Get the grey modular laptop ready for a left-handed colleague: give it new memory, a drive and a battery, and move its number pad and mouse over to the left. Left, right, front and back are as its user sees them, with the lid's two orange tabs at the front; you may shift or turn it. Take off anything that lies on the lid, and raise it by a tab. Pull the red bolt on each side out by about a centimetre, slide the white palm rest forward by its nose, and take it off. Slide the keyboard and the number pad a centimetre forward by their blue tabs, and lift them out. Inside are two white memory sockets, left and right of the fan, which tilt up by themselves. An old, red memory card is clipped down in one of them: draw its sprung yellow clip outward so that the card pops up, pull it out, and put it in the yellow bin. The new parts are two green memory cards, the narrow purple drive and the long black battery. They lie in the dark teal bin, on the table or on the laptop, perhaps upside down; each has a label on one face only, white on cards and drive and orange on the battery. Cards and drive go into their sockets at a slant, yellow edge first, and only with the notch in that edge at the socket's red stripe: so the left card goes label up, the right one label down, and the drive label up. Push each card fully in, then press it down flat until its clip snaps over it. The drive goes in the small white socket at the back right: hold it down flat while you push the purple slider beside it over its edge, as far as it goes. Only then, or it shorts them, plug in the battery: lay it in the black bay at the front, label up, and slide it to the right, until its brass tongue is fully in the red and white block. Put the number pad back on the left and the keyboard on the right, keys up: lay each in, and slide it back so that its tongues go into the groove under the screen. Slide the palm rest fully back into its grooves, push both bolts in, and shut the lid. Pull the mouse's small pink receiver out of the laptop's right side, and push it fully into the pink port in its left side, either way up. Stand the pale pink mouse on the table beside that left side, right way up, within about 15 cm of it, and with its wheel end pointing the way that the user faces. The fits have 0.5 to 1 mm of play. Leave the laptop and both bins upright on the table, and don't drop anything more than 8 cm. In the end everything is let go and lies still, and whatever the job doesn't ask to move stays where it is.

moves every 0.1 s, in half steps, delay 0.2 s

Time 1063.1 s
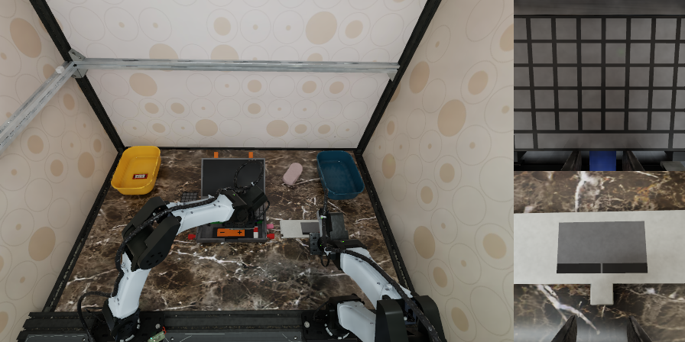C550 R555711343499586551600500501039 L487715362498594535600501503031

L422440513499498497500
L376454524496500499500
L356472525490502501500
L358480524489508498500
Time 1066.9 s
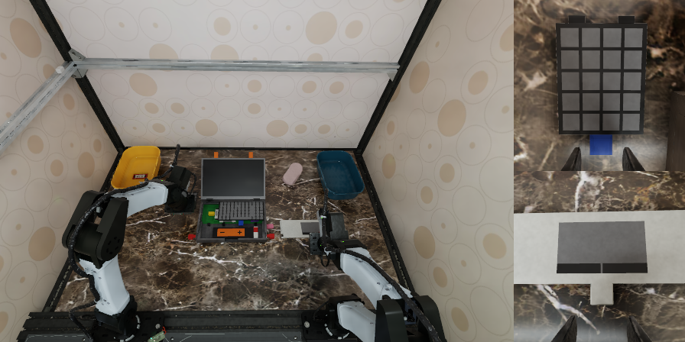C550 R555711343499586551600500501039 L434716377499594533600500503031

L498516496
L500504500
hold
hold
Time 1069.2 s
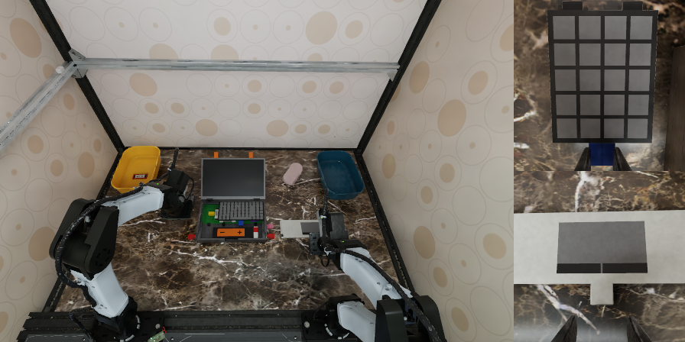C550 R555711343499586551600500501039 L435709364497595530600503500017

L581492460500488519490
L565506500505484515490
L532508524508482510490
L513506530510482507490
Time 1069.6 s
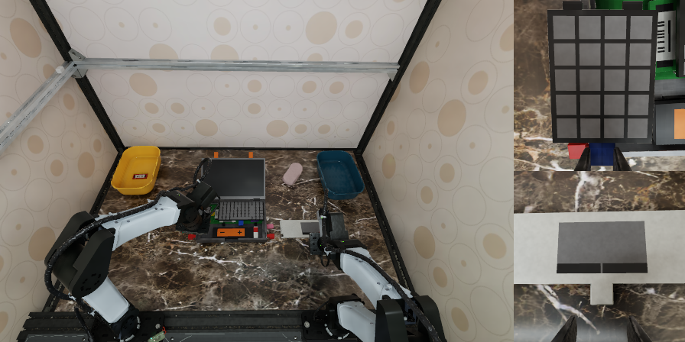C550 R555711343499586551600500501039 L451707352493596528599509494017

L506498530509488504490
L512496532511492502490
L512490529512494500490
L507488522511494502490
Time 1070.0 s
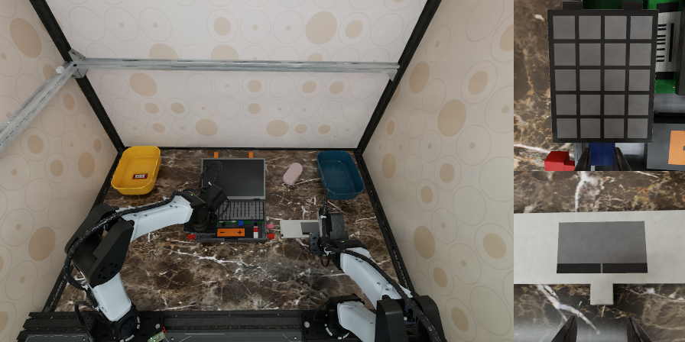C550 R555711343499586551600500501039 L454711354488596527599512500017

L503486517508496503490
L503486514508496503490
L503486514508496503490
L503486514506496502490
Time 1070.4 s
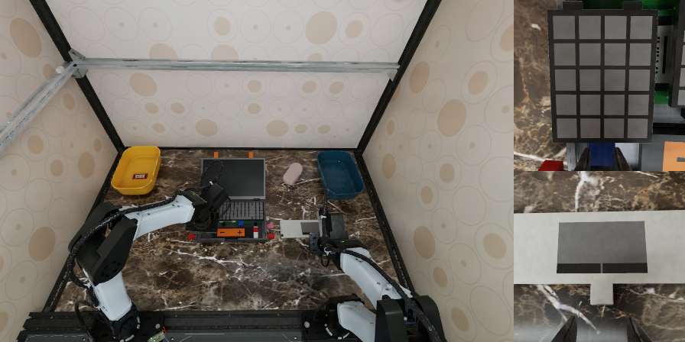C550 R555711343499586551600500501039 L454712355488595529599512501017

L501486513506496502490
L501488510
L498494503
L497498498
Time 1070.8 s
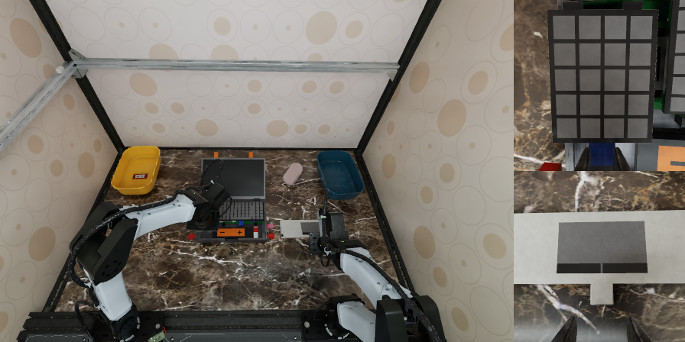C550 R555711343499586551600500501039 L455710357488594531599512503017

L497500498
hold
hold
hold
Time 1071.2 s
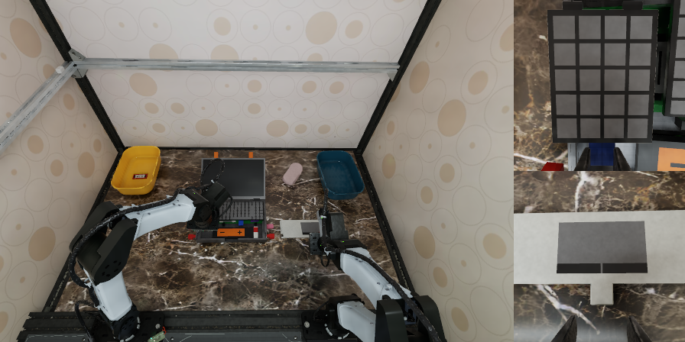C550 R555711343499586551600500501039 L455710357487594531599513503017

hold
L503502502
L505504503499502502490
L508506505
L508510505
L508510505497504501490
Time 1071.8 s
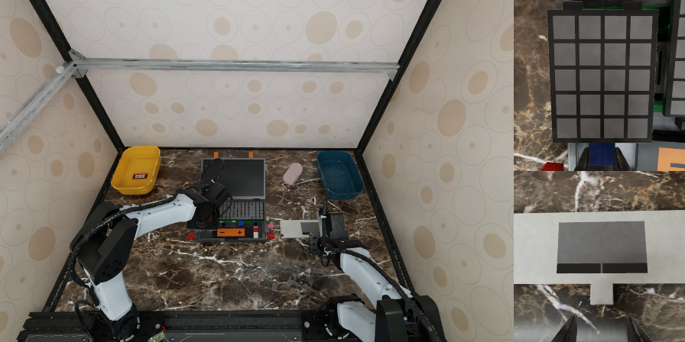C550 R555711343499586551600500501039 L455710358487594531599513503017

L508510505
L507506504
L505506503
L504504501
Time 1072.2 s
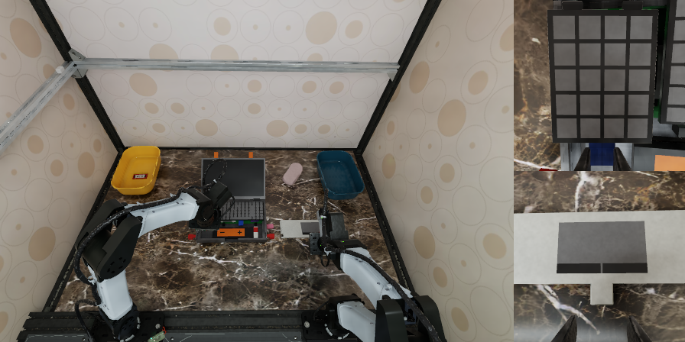C550 R555711343499586551600500501039 L456712358486594530599514503017

L503504502
L504504501
L504504501
L503502502
L504502501
L503500502
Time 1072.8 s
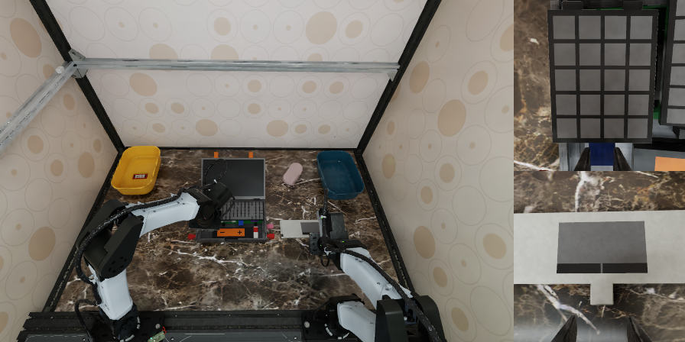C550 R555711343499586551600500501039 L456712358486594530599514502017

hold
hold
hold
hold
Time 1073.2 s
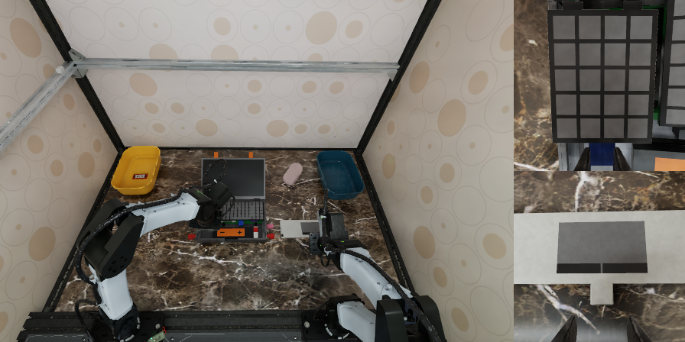C550 R555711343499586551600500501039 L456712359486594530599514501017

hold
hold
hold
hold
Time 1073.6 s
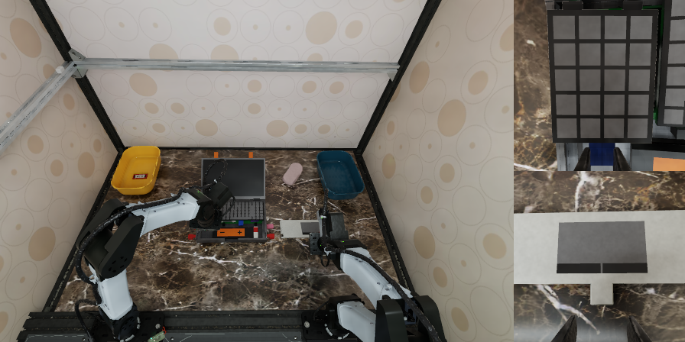C550 R555711343499586551600500501039 L456712359487594530599513501017

L506500499
L508500498
L511500498
L513502494
L509504494
L506506494
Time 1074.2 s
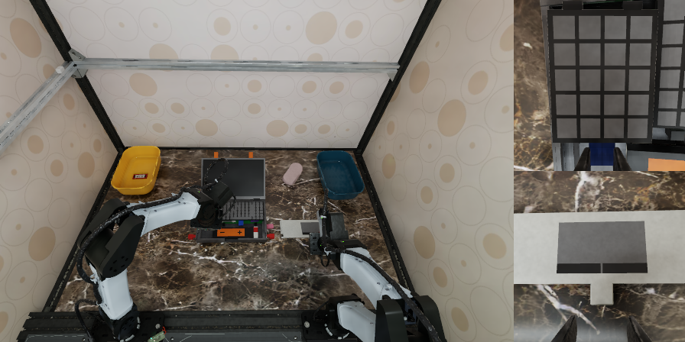C550 R555711343499586551600500501039 L457712359487594530599513501017

L506510494501502491490
L505512496503502485490
L505516496504502476490
L506514494503502471490
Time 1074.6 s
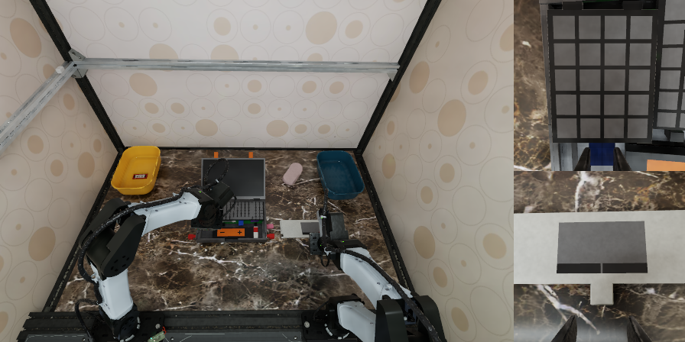C550 R555711343499586551600500501039 L458713359488594531599512502017

L507510493501504477490
L507508493499504483490
L507506490499504490490
L505504489498504492490
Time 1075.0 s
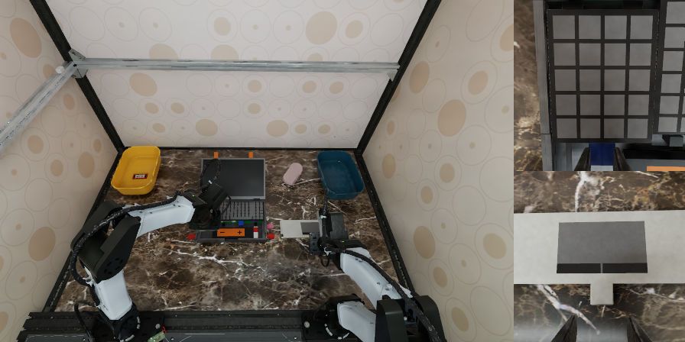C550 R555711343499586551600500501039 L458714360496594533600503503017

L505504489497504493490
L506504487497504493490
L505504489496504495490
L502502489
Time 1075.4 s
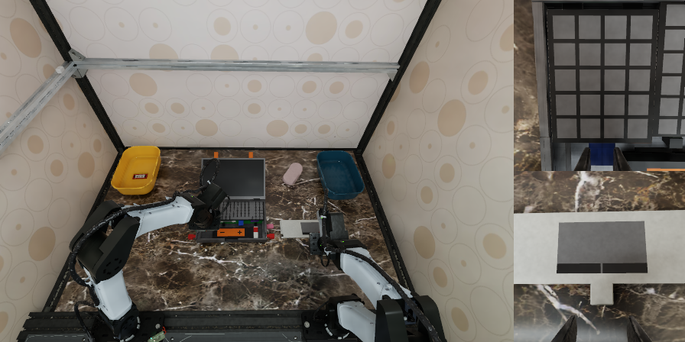C550 R555711343499586551600500501039 L458714360498594533600501503017

L502502489
L502504489
L501504491
L501502491
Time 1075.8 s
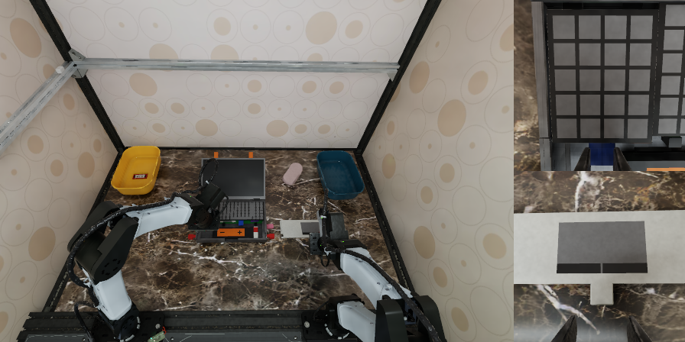C550 R555711343499586551600500501039 L458714360499594534600500503017

L501504498497502501490
L499506504
L498508511499502502490
L499510516
L498508521501500503490
L499508523
L500506526
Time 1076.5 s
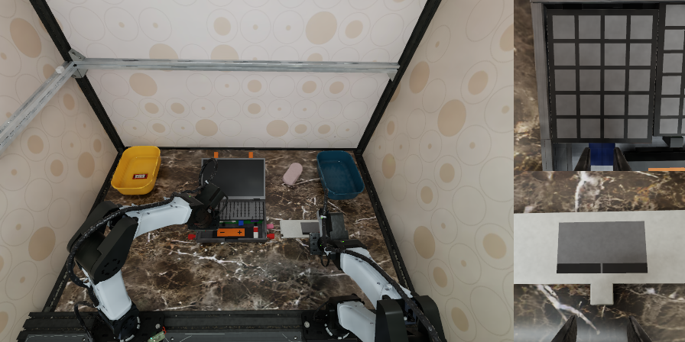C550 R555711343499586551600500501039 L457714360500594534600500501017

L499506531
L500506529
L501506524
L501508524
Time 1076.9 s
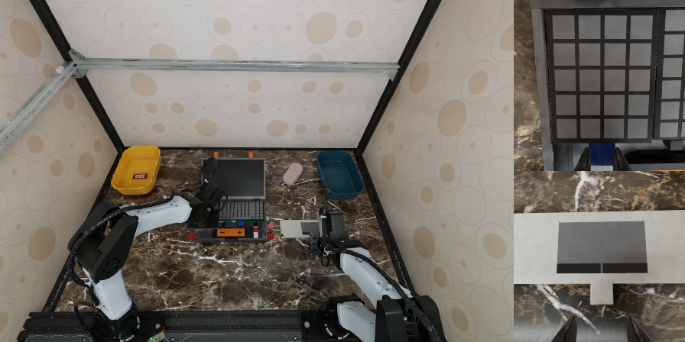C550 R555711343499586551600500501039 L457714361500595533600500501017

L501508524
L501508524
L501508524
L501506524
L501504524
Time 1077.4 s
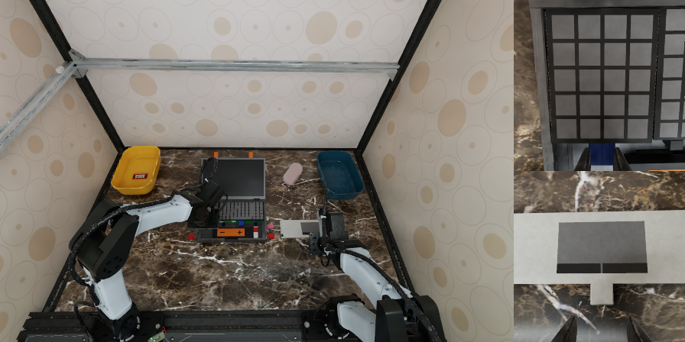C550 R555711343499586551600500501039 L457714361500595532600500501017

L501504524
L500502514501500503490
L501502506498500503490
R500516507 L500502507498500503516
R501530517501500498500 L500502507499500504516
R500538519 L496502509499498504512
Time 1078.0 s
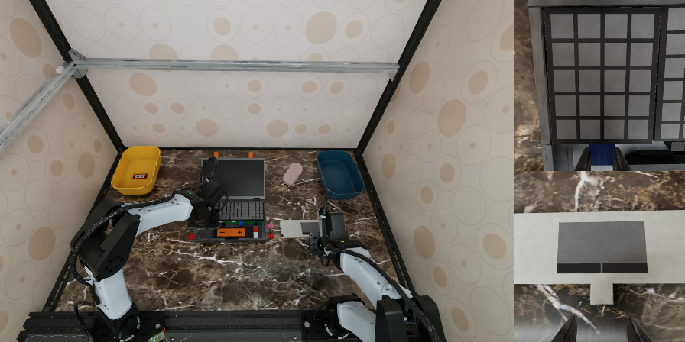C550 R555712343499586551600500501039 L458715361500595530600500500019

R500536519 L491494513504494508500
R502522518508500498500 L488478511504494508500
R502516518510500499500 L487460508506494509500
R501510513508500498500 L487446506504494508500
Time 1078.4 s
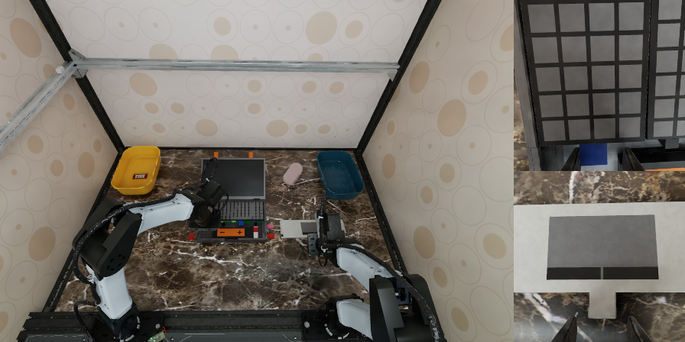C550 R555718344499587549600500501039 L459715360502596528600498498031

R502506508 L486434503507496507500
R501502506 L470440495502522508500
L454450486495548508500
R503504499 L442464479489578509493
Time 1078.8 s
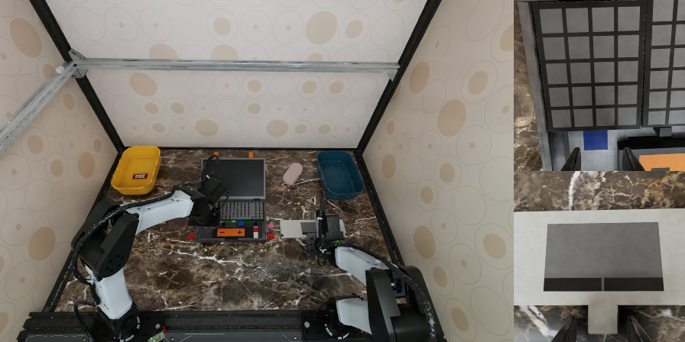C550 R555719346499586552600500501039 L458710359501597526600500496031

R504504498 L434476476486598507493
R504504498 L439482469487614501488
R504504498 L446488462491622496491
R501502498 L451492458499626487488
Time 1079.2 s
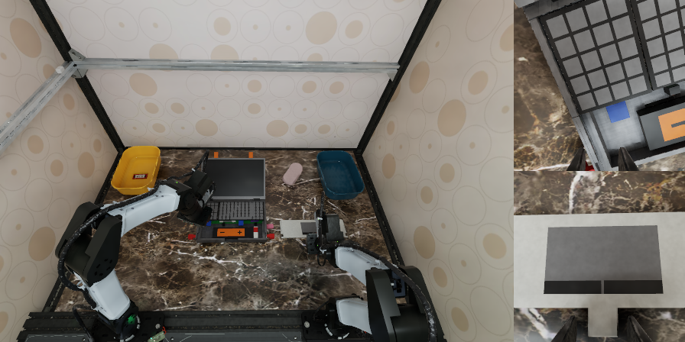C550 R555719346499585552600500501039 L450706358510598517590498457021

L454492458505628482492
L455500459515626474493
L456506461523624469500
L463524461525606469500
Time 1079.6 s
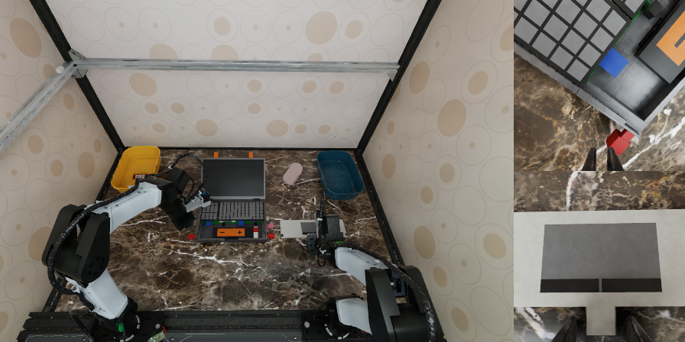C550 R556719346500585552600499501039 L443706354523597506558491419008

L470534469528588473500
L487524480522560481500
L497510493518536488500
L504500501512518493500
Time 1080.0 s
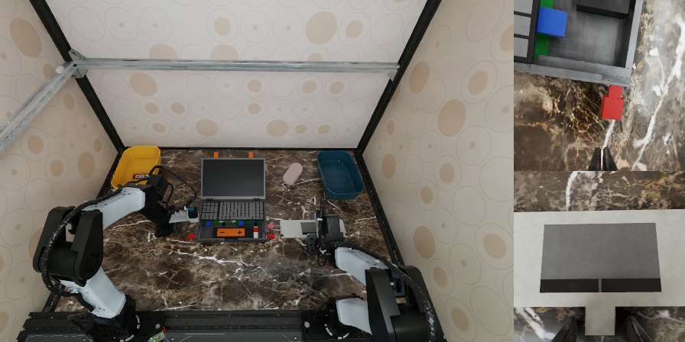C550 R556719346500585552600499501039 L435711347540592499509494401003

L502500497505508496500
L500502493
L498502492
L500500493
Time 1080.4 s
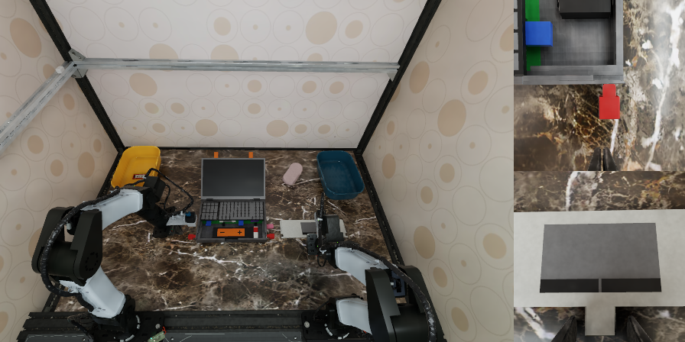C550 R556719346500585552600499501039 L436711348543590500501500400003

L499500494
hold
hold
L499496502
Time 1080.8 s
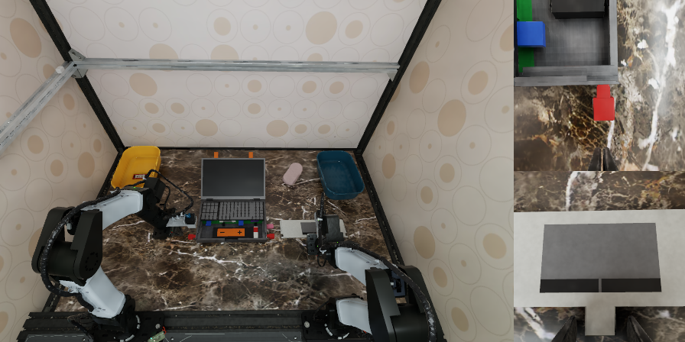C550 R556719346500585552600499501039 L436712347543590499500499400003

L499496502
hold
hold
hold
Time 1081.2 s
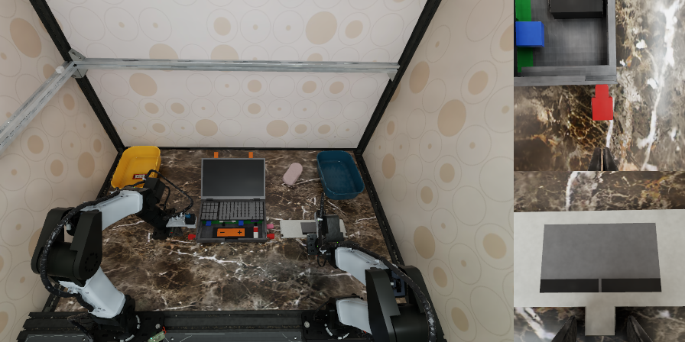C550 R556719346500585552600499501039 L436711347543590500500499400003

hold
R500500500499500502469
R500500500499500502469
R499498502500500500484
R499500502500498500488
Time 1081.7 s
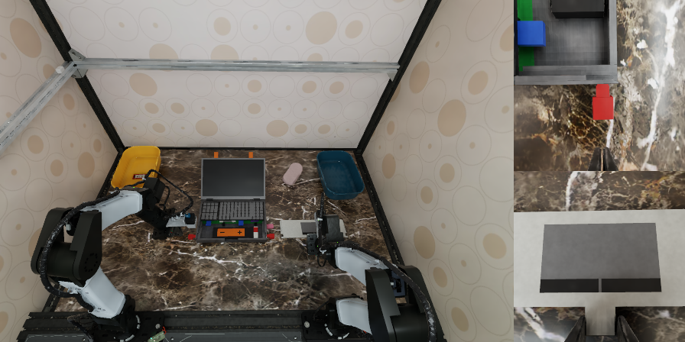C550 R556719346500585552600499501021 L436711347543590500501499400003

R500500500500500500488
R500500500500500500488
hold
hold
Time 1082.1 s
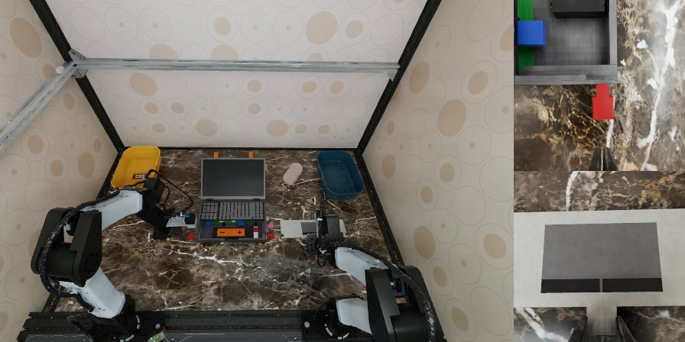C550 R556719346500585552600499501021 L436711347543590500501499400003

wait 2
R500480500
R499460502
R477424495496500502490
R457390496493502503490
R413392479489504502490
R389416454480510501490
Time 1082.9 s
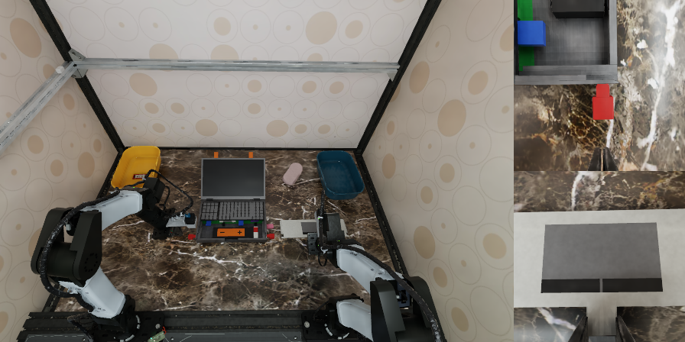C550 R552710346498586551600500504021 L436711347543590500501499400003

R373460428476514496490
R379482425479524488490
R381494434493528486490
R382492446506530487490
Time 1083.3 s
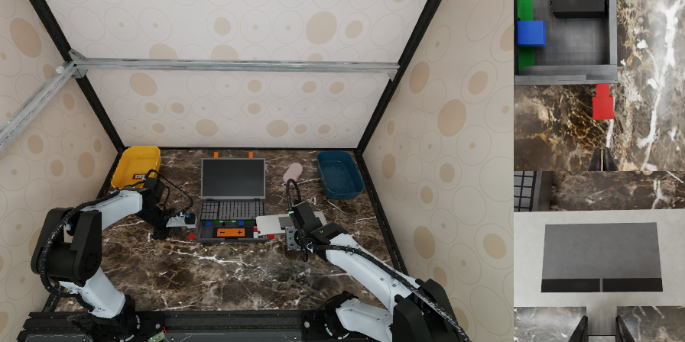C550 R530700339493589545599502511021 L436711347543590500501499400003

R377494457520528492490
R374496465528526497490
R376506471531522501490
R379512476531520504490
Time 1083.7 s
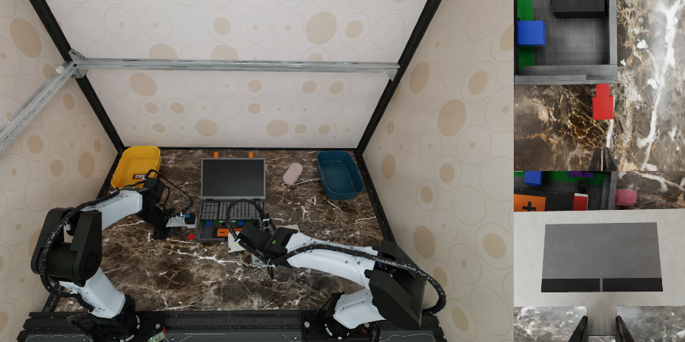C550 R503702326501590544599494510021 L436711347543590500501499400003

R408518490527518503490
R432522501521516504490
R461518515518514502490
R476512522515512503490
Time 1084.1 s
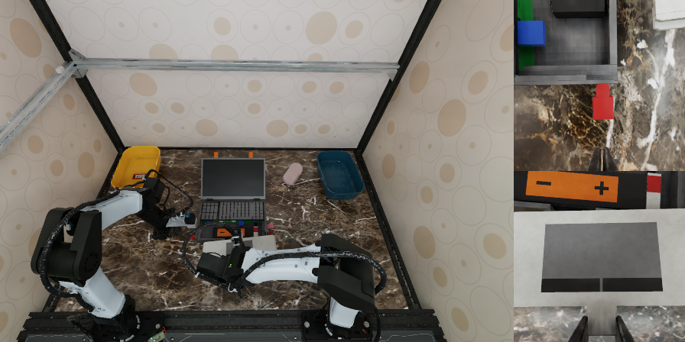C550 R485708320502587550600494507021 L436711347543590500501499400003

R482508524513508502490
R485508526513506502490
R489502524513506499490
R493496522513504499490
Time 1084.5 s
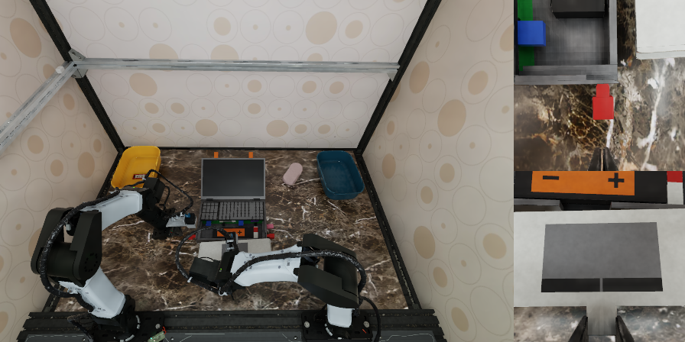C550 R483711321502586551600495504021 L436711347543590500501499400003

R495490518513504499490
R498488518513504499490
R501488517511504498490
R503490517511504498490
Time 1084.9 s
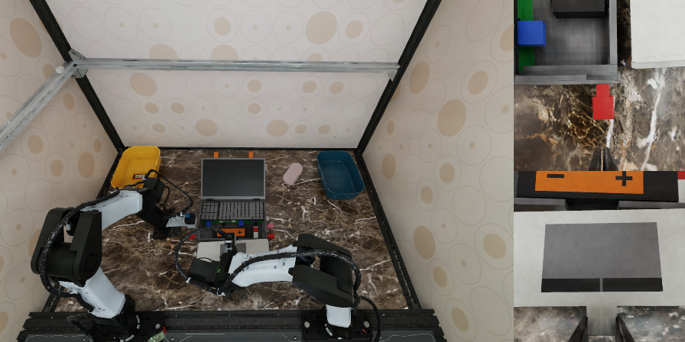C550 R481713321502586552600496504021 L436711347543590500501499400003

R503492514509504497490
R503494509507502497490
R504498505
R504500501
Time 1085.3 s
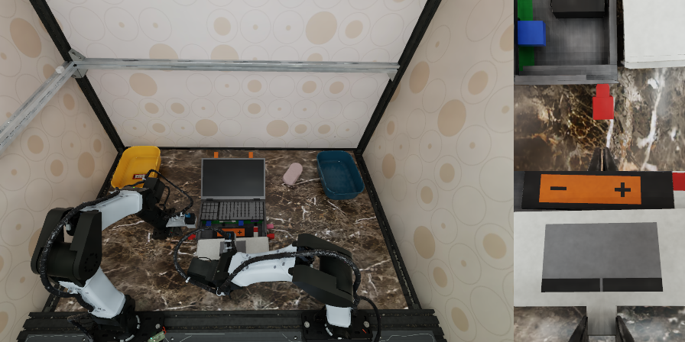C550 R481711323502583555600496502021 L436711347543590500501499400003

hold
hold
hold
R499504502
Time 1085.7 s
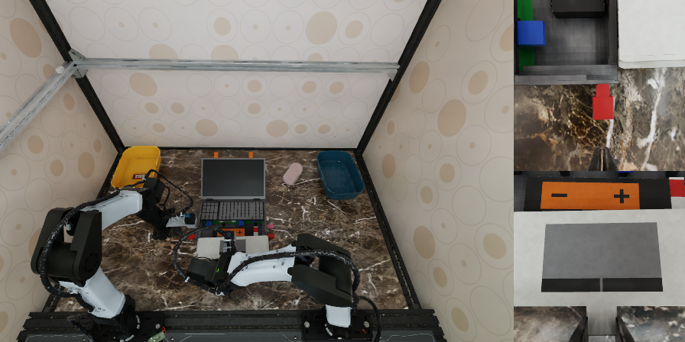C550 R481711323503583556600496502021 L436711347543590500501499400003

R497504505498502499490
R495506508497502501490
R492506509
R493504507
R493502503
R494500501
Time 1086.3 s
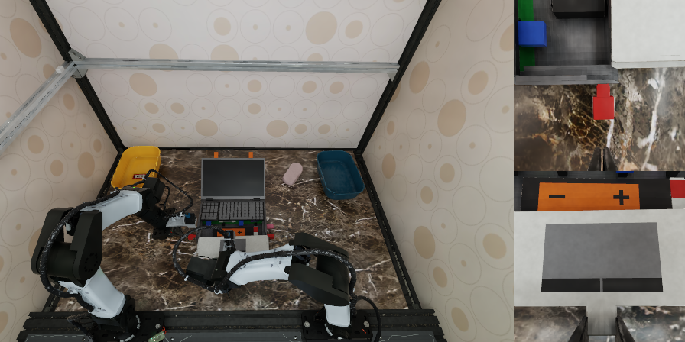C550 R481712324504583556600495501021 L436711347543590500501499400003

R496500499
R496500499
R496500499
R496500499
R497500498
R497502498
R498502496
R498502496
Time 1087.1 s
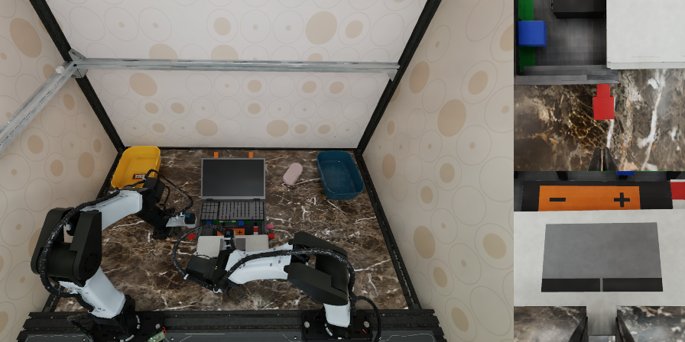C550 R481712325504583556600495500021 L436711347543590500501499400003

R498502496
R498502496
hold
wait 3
R494502501
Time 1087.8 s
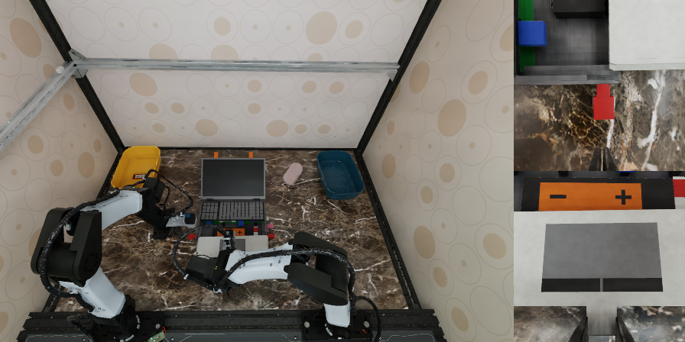C550 R480712325504583555600495501021 L436711347543590500501499400003

R491502503
R488504504
R486504503
R491508503
R496512502
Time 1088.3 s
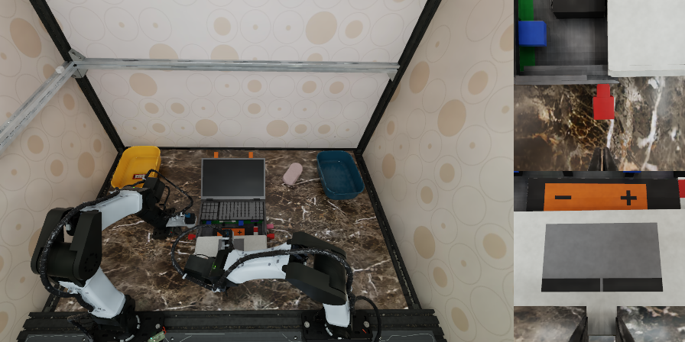C550 R479712325503583555600496501021 L436711347543590500501499400003

R498514503498500503490
R498516503498502506490
R499516504499502509490
R503516502499500509490
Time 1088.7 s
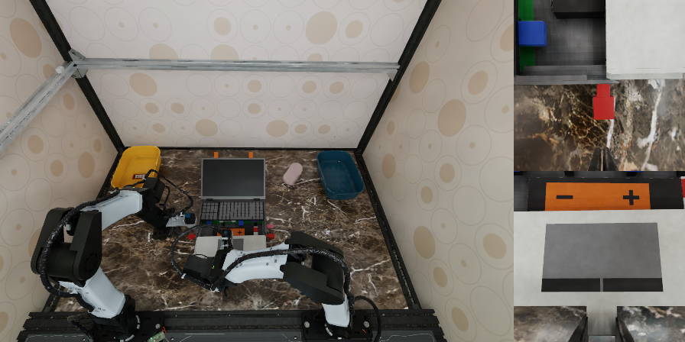C550 R479713325503584555600496500021 L436711347543590500501499400003

R504512505498500506490
R504510508
R505506515
R505506522
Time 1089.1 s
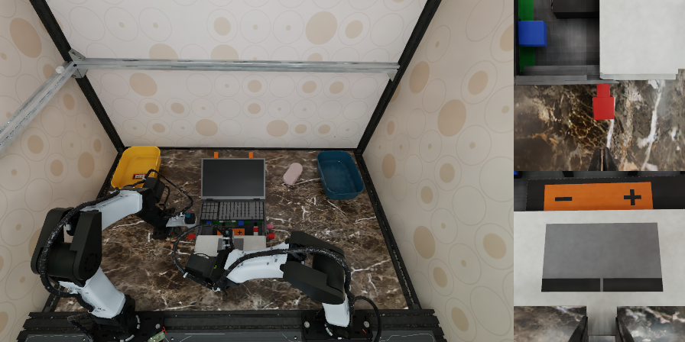C550 R478714327501583555600499499021 L436711347543590500501499400003

R504504527500498500490
R505504529
R503504521
R502504511
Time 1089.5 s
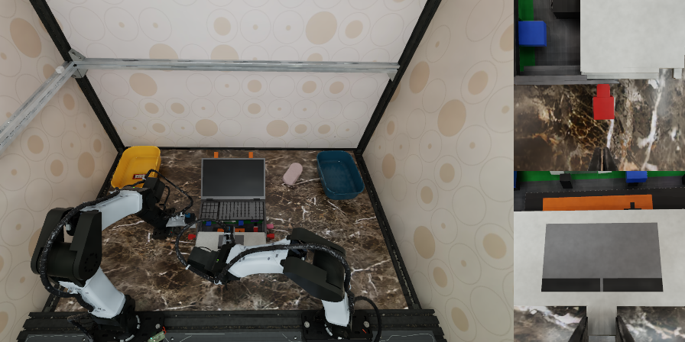C550 R478714330501584555600500499021 L436711347543590500501499400003

R502504504
R502504501
R502504501
R502504501
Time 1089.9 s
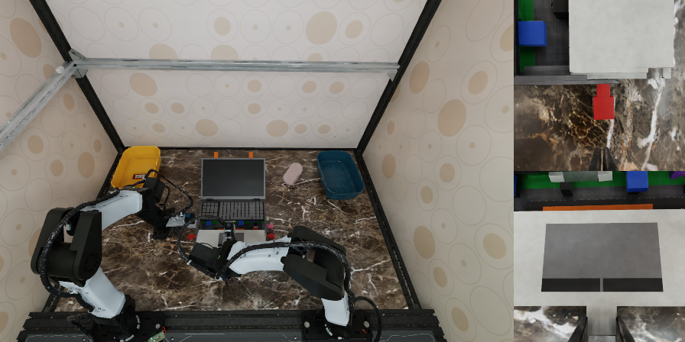C550 R478714332500584555600500500021 L436711347543590500501499400003

R502504501
R502504501
R502504501
R502504501
R502504501
R502504501
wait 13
R502502497498500499514
R502502497498500499506
hold
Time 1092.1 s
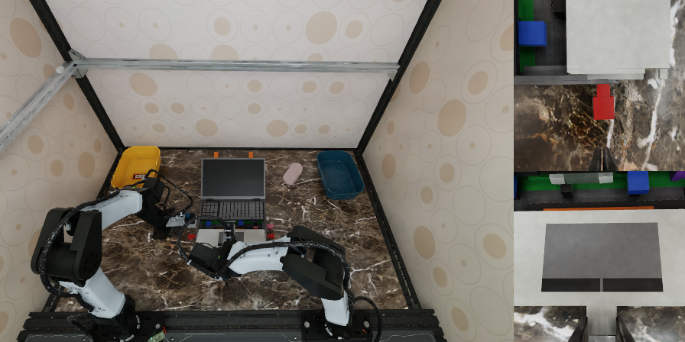C550 R478714332500583555600500500023 L436711347543590500501499400003

R500496500
R500494500
R500494500
R500494500
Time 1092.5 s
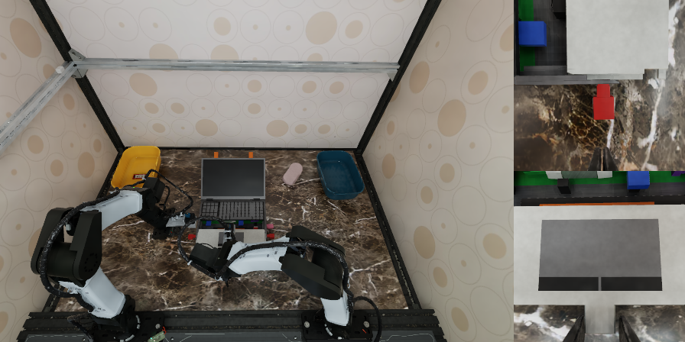C550 R479715332501584555600499500027 L436711347543590500501499400003

R500494500
R500494500
R500496514
R497496529503498499500
R496498543
R493500548
R493502548504496501500
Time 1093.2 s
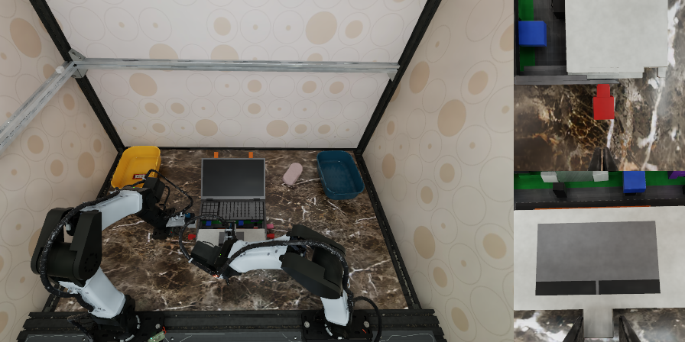C550 R479715334501584554600499499027 L436711347543590500501499400003

R494502546506496499500
R494502539506496499500
R493500536
R492498533
